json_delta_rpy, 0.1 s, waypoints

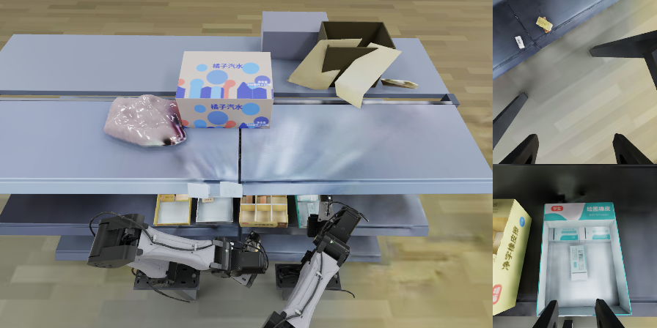R 178 -270 90, 70 0 -72, 0 -100 -1, 35. L 16 -20 39, 10 -25 -96, -53 -83 17, 70. Camera -169 -17 971, 54 -1 -84, 0 -100 1

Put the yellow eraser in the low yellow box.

{"right": {"position": {"x": 0.9, "y": -0.2, "z": 0.5}, "rotation": {"roll": 0.1, "pitch": -0.6, "yaw": 0.1}, "grip": 0.37}, "left": {"position": {"x": 0.1, "y": -8.9, "z": -17.2}, "rotation": {"roll": -1.1, "pitch": 1.2, "yaw": 1.2}, "grip": 0.75}}
